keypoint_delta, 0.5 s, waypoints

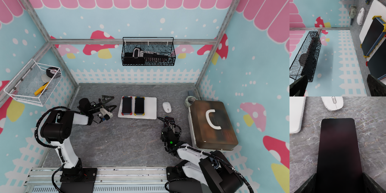R 178 863 368, 10 68 72, 99 0 -14, 75. L -211 722 526, 91 1 42, -1 100 -2, 100. Camera 896, 0 78 63, 100 -1 0

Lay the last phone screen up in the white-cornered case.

R500504500514500497485500502 L500500500500504500500495500
